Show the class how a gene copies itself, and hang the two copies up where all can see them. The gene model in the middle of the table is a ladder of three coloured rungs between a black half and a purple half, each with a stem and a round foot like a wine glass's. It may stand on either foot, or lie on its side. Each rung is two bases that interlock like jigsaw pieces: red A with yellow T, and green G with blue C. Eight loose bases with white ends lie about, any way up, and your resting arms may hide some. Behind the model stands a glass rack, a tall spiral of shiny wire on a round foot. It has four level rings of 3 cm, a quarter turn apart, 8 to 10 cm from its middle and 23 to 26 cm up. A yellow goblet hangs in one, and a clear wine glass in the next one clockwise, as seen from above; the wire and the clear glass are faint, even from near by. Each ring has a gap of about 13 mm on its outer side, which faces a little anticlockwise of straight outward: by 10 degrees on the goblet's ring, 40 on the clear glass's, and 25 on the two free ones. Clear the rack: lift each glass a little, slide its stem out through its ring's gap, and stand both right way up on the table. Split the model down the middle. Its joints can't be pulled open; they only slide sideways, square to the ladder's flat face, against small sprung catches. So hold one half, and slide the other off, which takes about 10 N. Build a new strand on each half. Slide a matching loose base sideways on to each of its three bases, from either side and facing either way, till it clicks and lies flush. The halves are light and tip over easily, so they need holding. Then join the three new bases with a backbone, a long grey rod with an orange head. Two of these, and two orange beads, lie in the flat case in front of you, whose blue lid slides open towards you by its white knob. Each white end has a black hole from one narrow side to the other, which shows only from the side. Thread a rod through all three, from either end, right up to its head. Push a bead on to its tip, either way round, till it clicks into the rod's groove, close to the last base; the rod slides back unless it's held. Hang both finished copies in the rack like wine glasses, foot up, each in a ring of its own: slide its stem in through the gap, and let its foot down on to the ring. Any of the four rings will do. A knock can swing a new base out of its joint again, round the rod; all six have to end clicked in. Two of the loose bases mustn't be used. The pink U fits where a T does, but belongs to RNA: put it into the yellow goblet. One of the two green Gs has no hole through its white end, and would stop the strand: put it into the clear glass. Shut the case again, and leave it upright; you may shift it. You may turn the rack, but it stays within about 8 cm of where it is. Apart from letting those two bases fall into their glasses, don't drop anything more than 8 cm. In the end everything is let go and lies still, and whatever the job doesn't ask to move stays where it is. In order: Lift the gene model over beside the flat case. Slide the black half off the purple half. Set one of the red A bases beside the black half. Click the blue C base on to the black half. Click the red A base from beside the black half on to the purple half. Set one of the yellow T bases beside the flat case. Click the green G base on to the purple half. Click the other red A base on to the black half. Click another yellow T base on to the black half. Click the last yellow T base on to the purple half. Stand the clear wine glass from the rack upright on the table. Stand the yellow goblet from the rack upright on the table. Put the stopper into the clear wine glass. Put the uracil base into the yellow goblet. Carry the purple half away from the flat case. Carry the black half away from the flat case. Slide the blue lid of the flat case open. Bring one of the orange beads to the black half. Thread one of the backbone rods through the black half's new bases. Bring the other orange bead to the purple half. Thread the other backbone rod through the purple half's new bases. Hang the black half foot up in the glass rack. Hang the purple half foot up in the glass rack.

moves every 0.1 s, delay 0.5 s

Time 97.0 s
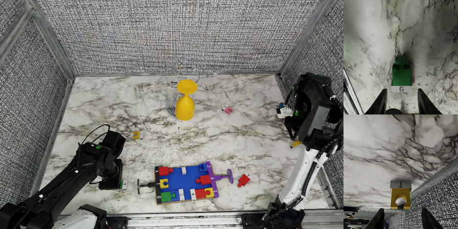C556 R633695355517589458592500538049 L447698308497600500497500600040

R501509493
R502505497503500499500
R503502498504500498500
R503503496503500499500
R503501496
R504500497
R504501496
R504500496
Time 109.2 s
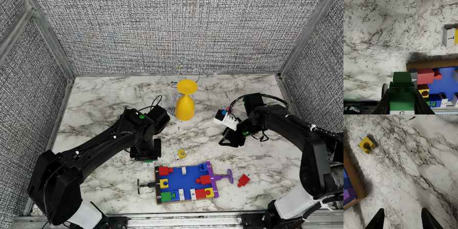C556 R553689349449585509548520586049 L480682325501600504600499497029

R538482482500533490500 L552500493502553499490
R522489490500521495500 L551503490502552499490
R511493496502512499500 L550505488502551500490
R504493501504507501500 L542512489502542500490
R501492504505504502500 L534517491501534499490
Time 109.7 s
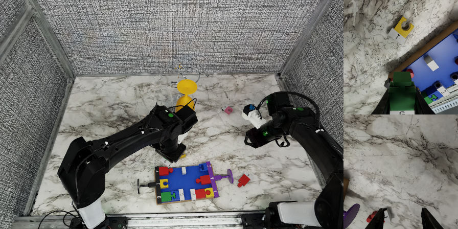C556 R581678341487597522593504536049 L502682325504600503573499432029

R499492505505503502500 L521521496501521499490
R499492505505502502500 L516522501502512497490
R499493505505502502500 L512518502502506497490
R499494505504501502500 L510515501501504498490
R499496505503500502500 L510508501501503498490
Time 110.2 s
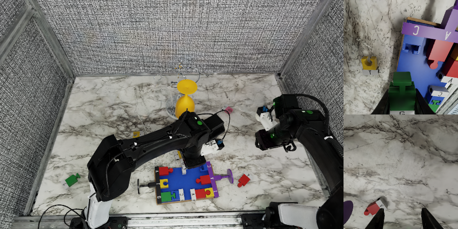C556 R586678338497598520598499521049 L518687320504600500523499403029

R498498504 L509505501501502498490
R498499504 L508504500
R498499503 L507504499
R499499502 L506504499
L506504499
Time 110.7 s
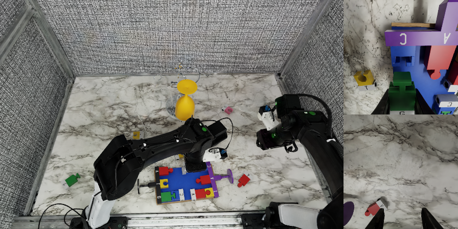C556 R587676338497597523598499519049 L520692321504600500514500401029

L505503499
L504503499
L502500500
L502499500
hold
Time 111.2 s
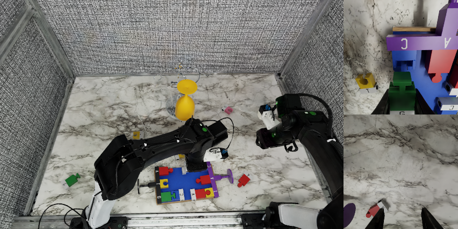C556 R586676339495597524598500519049 L521693321505600501513500401029

hold
hold
L501499499500499500490
L502499498501498500490
L502500498
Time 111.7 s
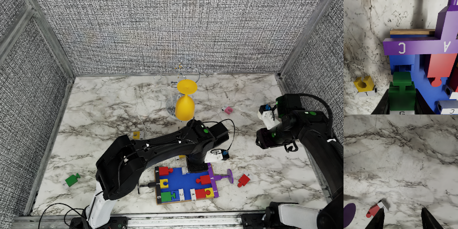C556 R586676339495597524598500519049 L522694320505600501513500401030

L502501499
hold
L499501502
L499501502
L498501502
L498501501
L498501501
L498501501
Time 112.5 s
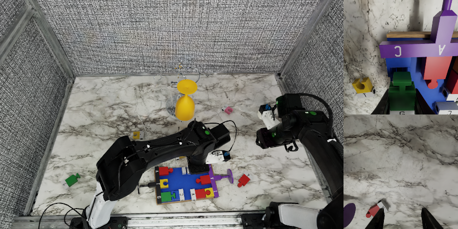C556 R586675339495597524598500519049 L523694319506600501513500401030

hold
hold
hold
hold
hold
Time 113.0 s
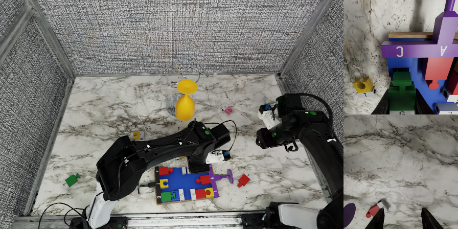C556 R586675339495597524598500519049 L523694320506600502514501401030

hold
L499501500
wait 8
L500498501
L500498501
L500498501
L501498501
L501498501
L501498501
L502498501
L502498501
L502498501
L502498502
L501498501
hold
hold
hold
L500502500
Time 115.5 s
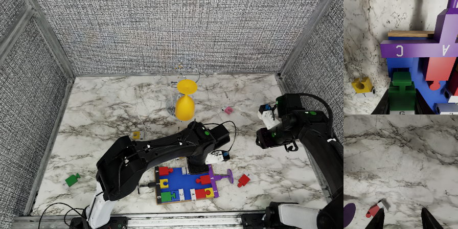C556 R586675339495597524598500519049 L522694320505600502514501401030

L500504500
L500506500
L499509500499499500490
L498514500
L497517499
L496517498
L497517497
L498519497
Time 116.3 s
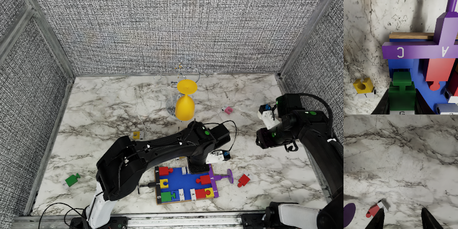C556 R586676339495597524598500519049 L523694320506600502514501401030

L498521497
L498518497
L498516497
L497516497
L497516497
